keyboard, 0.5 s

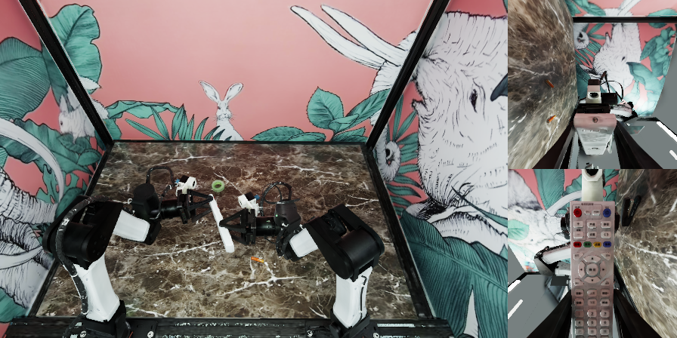R -77 724 371, -100 0 -4, 0 100 -1, 48. L -130 724 452, 99 0 16, 0 -100 1, 48. Camera 882, 1 77 63, 100 -1 0

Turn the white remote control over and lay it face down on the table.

R> z24 L> a1 x10
